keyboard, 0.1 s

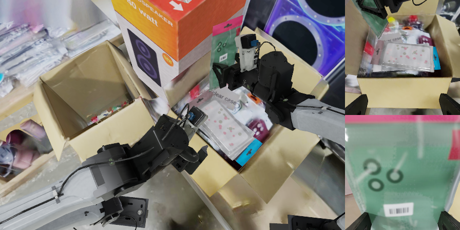R 137 606 430, -53 32 79, 85 17 50, 82. L 26 584 190, 54 65 53, 70 0 -72, 92. Camera 1200, -3 92 39, 100 3 0

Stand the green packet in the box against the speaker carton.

R> d1 f3 w5 i3 q2 x14 L> f1
